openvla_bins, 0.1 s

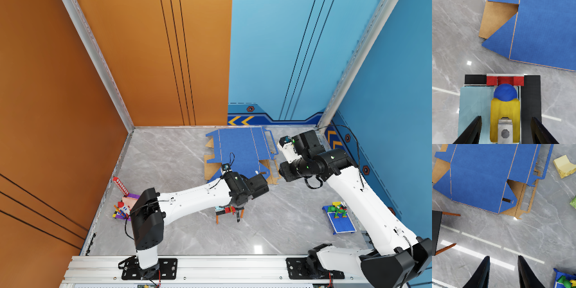R 260 101 753, -15 22 96, 94 -27 21, 34. L 49 198 788, -9 19 98, 98 -18 12, 55. Camera 875, -1 -65 -76

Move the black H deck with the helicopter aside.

128 128 128 128 128 128 94 128 128 128 128 128 128 151
